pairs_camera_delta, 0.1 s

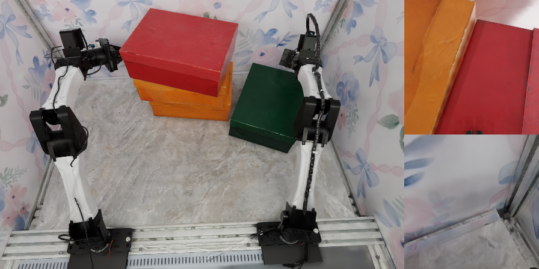R 409 -322 1027, 25 -37 89, 94 31 -14, 93. L -271 -307 878, 82 -35 46, 6 -74 -67, 3. Camera 858, -1 -53 -85

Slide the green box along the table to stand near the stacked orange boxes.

R: position x=+2 y=+9 z=+15 rotation rx=-2.4 ry=+1.4 rz=-0.2 grip=+1 | L: position x=-2 y=-19 z=+2 rotation rx=+4.6 ry=-1.4 rz=-0.4 grip=-1
